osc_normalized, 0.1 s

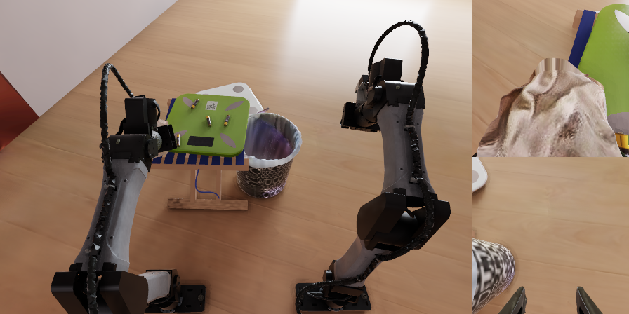R 404 -305 309, 55 -6 -83, -18 -98 -5, 47. L 354 265 313, 72 21 -66, 27 -96 0, 76. Camera -128 26 830, 62 1 -78, -1 -100 -2

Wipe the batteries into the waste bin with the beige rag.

[0.000, 0.000, 0.000, 0.000, 0.000, 0.000, -0.03, 0.002, -0.058, 0.002, 0.004, 0.002, 0.075, -0.53]
